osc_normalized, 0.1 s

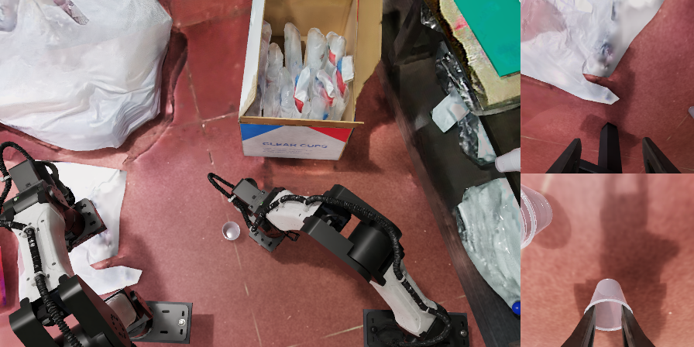R 212 12 41, -1 -1 -100, 81 -59 0, 24. L 165 394 216, 1 0 -100, 57 -82 0, 55. Camera -2 34 1211, 29 1 -96, 4 -100 0

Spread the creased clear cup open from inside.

[0.025, 0.040, 0.069, 0.044, -0.039, 0.000, 0.83, 0.000, 0.000, 0.000, 0.000, 0.000, 0.000, -0.15]
